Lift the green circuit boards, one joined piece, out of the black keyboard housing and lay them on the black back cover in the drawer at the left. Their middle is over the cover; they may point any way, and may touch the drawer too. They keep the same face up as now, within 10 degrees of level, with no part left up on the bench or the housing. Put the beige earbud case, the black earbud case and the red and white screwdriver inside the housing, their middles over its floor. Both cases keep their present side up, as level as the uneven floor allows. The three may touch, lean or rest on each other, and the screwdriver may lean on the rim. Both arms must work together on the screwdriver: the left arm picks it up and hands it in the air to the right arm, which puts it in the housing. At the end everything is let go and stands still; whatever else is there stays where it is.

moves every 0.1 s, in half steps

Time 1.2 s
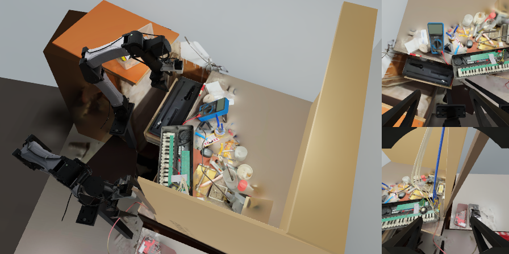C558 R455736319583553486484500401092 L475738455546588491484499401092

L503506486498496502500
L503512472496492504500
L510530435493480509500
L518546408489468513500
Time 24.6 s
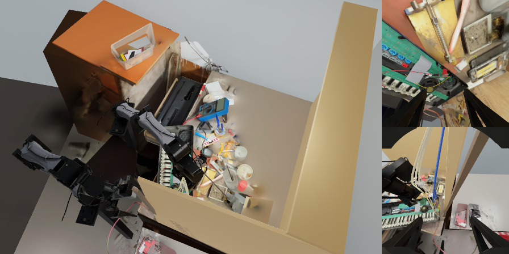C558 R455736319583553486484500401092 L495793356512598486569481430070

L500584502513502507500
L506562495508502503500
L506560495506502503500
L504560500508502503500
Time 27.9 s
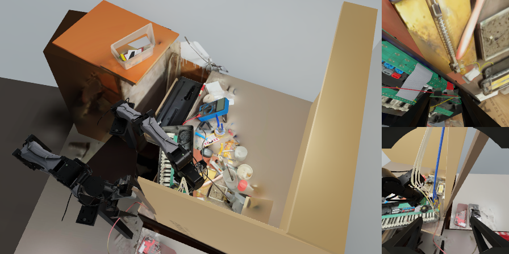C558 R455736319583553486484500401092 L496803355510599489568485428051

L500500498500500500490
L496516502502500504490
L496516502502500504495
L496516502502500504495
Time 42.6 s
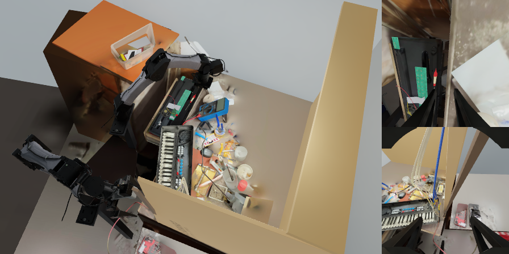C558 R455736319583553486484500401092 L515811507499598522593509465034

L468480497489508491500
L443488491479514486495
L424492487468518481495
L435510492466518477500
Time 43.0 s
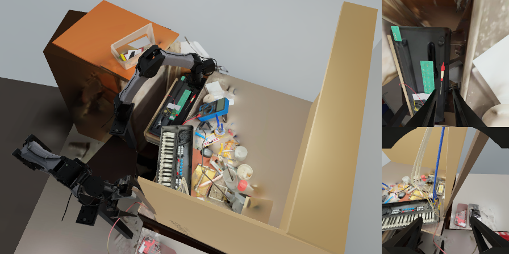C558 R455736319583553486484500401092 L503814505499599512592505461030

L465518495469518471500
L512522495479518466500
L536524495487518463500
L546518498491516465500
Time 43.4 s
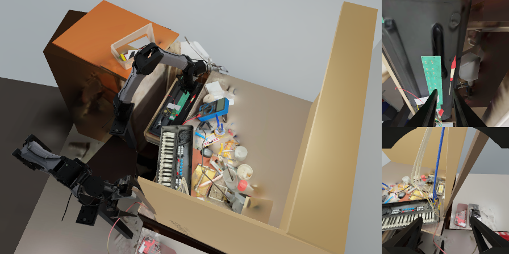C558 R455736319583553486484500401092 L497823504504600500590496458030

L542522500491514471500
L534516503494510476500
L524518504494508482500
L514514501495506486500
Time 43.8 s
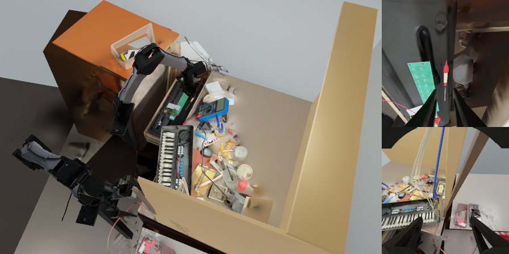C558 R455736319583553486484500401092 L500825503511599498588489455030

L512506501495504488500
L510502503495504488500
L510500503495504490500
L508500503495504490500
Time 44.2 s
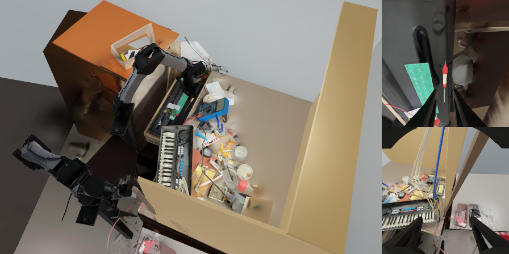C558 R455736319583553486484500401092 L500826503512599497588488454030

L508500503495504490500
L506500501497504492500
L506498499
L506498499
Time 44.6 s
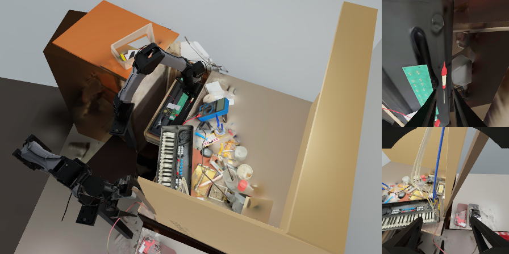C558 R455736319583553486484500401092 L501826503516599495587484453030

L504496500
L502496500
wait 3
L500504500
L500512500
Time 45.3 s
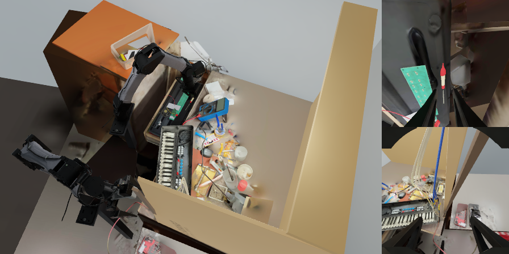C558 R455736319583553486484500401092 L501827503516599495587483453030

L502526502
L502540502500498502500
L502546502
L500548500
